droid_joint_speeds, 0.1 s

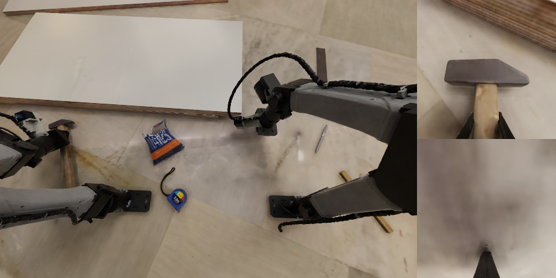R joints 22 104 61 -47 0 -67, 282 -193 13, 0 0 -100, 100 -1 0, 1. L joints 60 92 36 5 22 25, 232 589 33, 61 31 -73, 46 -89 1, 22. Camera 59 -1 563, 31 2 -95, 3 -100 -1

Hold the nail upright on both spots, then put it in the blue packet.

[0.00, 0.00, 0.00, 0.00, 0.00, 0.00, 1.00, 0.02, 0.01, 0.00, 0.00, 0.03, 0.00, 1.00]
